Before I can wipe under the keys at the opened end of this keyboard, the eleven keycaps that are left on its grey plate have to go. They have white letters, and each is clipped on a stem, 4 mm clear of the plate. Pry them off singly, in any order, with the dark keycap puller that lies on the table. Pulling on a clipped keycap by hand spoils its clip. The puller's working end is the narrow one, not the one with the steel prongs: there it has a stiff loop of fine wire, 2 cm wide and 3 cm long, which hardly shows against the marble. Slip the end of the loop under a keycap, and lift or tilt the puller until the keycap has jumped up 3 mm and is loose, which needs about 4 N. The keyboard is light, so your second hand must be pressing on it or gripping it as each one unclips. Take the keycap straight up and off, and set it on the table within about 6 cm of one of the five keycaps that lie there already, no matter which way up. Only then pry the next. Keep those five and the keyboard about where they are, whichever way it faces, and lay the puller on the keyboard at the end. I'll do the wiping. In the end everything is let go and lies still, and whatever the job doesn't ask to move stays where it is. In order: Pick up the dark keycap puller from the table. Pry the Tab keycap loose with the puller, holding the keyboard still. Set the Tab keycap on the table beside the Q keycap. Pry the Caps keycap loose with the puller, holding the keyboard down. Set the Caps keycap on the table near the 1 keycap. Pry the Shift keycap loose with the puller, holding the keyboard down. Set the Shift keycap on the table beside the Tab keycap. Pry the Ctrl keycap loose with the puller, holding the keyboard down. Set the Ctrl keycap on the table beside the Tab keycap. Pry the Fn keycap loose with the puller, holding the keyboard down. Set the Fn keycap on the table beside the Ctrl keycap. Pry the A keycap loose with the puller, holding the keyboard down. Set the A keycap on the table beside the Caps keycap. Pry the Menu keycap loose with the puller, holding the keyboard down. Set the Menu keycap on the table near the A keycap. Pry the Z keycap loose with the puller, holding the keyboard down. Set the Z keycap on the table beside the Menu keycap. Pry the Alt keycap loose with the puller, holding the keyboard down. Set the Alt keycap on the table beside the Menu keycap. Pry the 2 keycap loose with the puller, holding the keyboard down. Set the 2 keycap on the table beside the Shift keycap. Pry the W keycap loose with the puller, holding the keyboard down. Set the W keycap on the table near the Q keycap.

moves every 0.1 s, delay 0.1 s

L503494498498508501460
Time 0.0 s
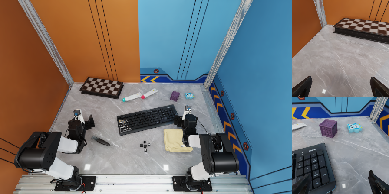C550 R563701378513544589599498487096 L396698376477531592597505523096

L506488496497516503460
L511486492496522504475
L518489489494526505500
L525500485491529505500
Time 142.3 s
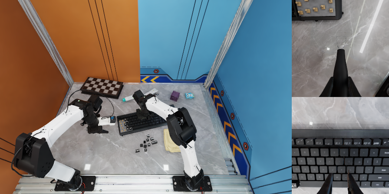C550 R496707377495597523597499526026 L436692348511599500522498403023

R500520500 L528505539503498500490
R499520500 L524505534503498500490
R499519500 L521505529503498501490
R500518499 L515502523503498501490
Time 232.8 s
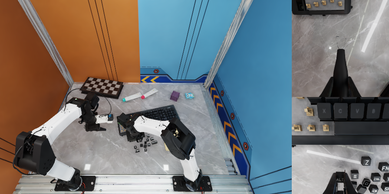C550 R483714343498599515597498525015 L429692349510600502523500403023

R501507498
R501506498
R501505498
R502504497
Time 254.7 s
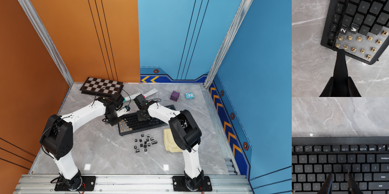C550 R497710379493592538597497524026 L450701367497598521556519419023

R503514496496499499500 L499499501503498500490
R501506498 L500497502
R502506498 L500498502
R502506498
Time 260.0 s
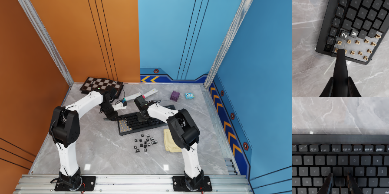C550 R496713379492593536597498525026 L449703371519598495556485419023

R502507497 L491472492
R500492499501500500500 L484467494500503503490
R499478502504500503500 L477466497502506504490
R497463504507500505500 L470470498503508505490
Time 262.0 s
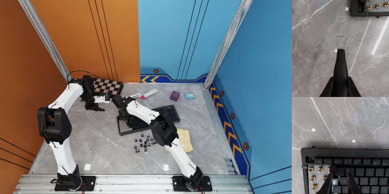C550 R468710379495595532596497526026 L420692384513599507523504403023

R487487501504502501500 L492498492497499503490
R487490501503502502500 L493498492497499503490
R488492500503502502500 L494498492497499502490
R490491500503502502500 L496498494
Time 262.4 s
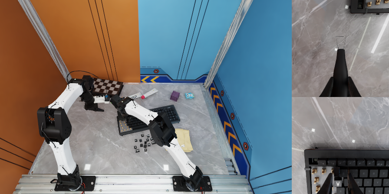C550 R467712379496595531597495526026 L419692383511599505523502403023

R489482501504502503500 L498498497
R490482501504502503500 L499498499
R490482501504501503500
R491482500504501503500
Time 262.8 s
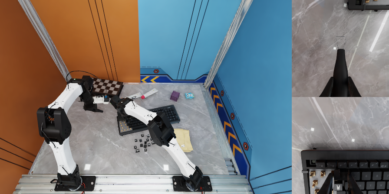C550 R466712379497595531597495525026 L418692382510599503524501403023

R491482500504501503500
R492483501504501503500
R495484502504501502500
R499487503503501501500
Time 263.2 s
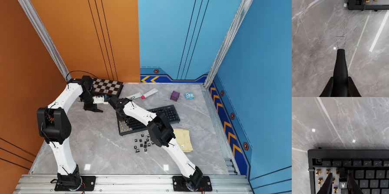C550 R464711378495594532597496525026 L418692382510599503524501403023

R501489503
R501490502
R501492501
R501493501
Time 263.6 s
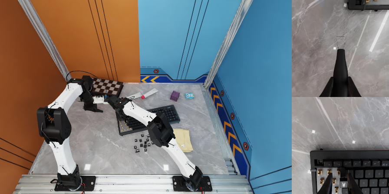C550 R464710379496594534597496524026 L418692382510599503524501403023

R500493501
R500493501
R500493501
R500494501
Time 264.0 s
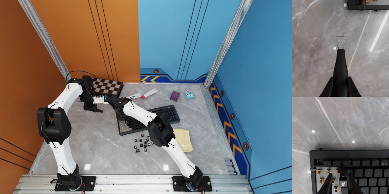C550 R464709378496594534597496524026 L418692382510599503524501403023

R500497501
hold
R500503500
R500503500
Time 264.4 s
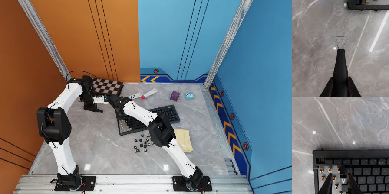C550 R464707379495594535597497524026 L418692382510599504524501403023

R500503500
R500503499
R499503499
R500503500
R500503500
R500503500
R502504501
R504505503499501500500
R504508503
R503511502499501499500
R502511501
R503513501
R503514501
R503515501
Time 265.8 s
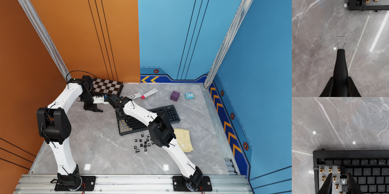C550 R463707379494593535597497524026 L418692382510599504524501403023

R504516500498501498500
R504517500497501498500
R504516500497501498500
R504516500497501498500
R504516500497501498500
R504516500497501497500
R504515500498501498500
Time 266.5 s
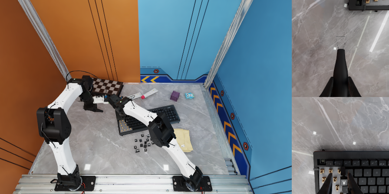C550 R464708379495594535597497524026 L418692382510599504524501403023

R503512499
R502505499
R501503499
R500502499
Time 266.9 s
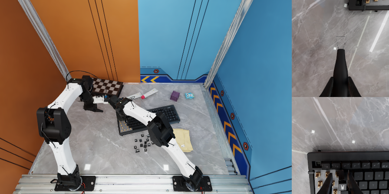C550 R464711379496594534597495524026 L418692382510599504524501403023

hold
hold
hold
hold
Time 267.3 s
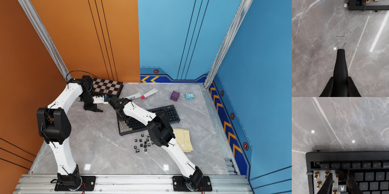C550 R464712379496594533597496523026 L418691382510599504524501403023

R500498500
R500498500
R500498500500499500495
R500497500500499500495
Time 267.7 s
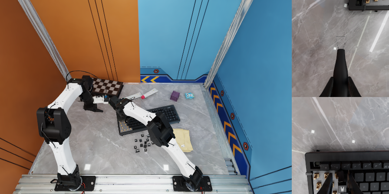C550 R464712379496594533597495523025 L418691382510599504524501403023

R499497500500499500494
R499497500500499500494
R499497500500499500494
R500497500500500500494
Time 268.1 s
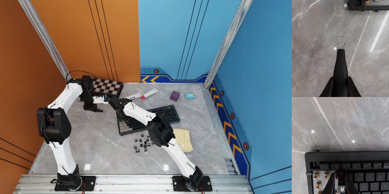C550 R464712379496594533597495523016 L418691382510599504524501403023

R499497500500500500494
R500497500500500500495
R500497500500500500495
R499498501500500500495
